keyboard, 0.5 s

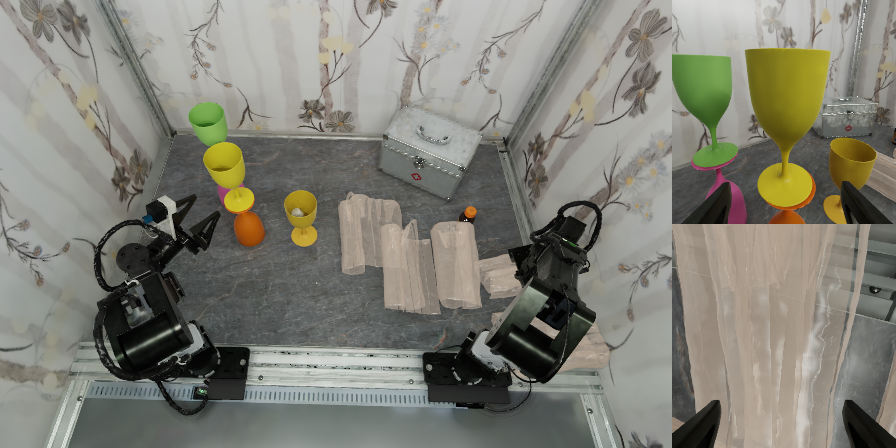R 478 870 392, 17 96 24, 22 20 -96, 80. L -288 714 483, 60 -11 79, 79 -2 -61, 74. Camera 951, 1 85 53, 100 -1 0

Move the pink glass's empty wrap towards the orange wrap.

R> a12 r60 s1 k5 l1 x41 L> x1
